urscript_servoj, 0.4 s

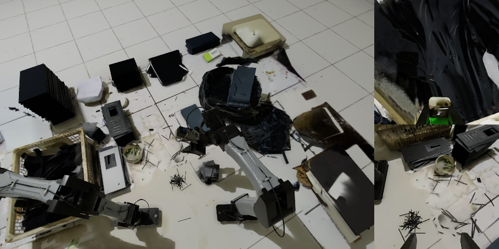R joints 24 78 68 -50 -42 -49, 244 1 232, 7 76 -64, 100 -9 1, 49. L joints 78 99 98 -85 2 -6, 73 546 201, 4 5 -100, 99 -11 3, 22. Camera -92 -11 987, 50 0 -87, -4 -100 -2
servoj([0.4192, 1.3612, 1.1844, -0.8662, -0.7267, -0.8567]) # right
rq_move(119) # right
servoj([1.3614, 1.7361, 1.7044, -1.4819, 0.0321, -0.0969]) # left
rq_move(194) # left

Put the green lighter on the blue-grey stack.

rq_move(118) # right
servoj([1.1939, 1.6826, 1.6488, -1.4675, 0.0732, -0.2958]) # left
rq_move(212) # left
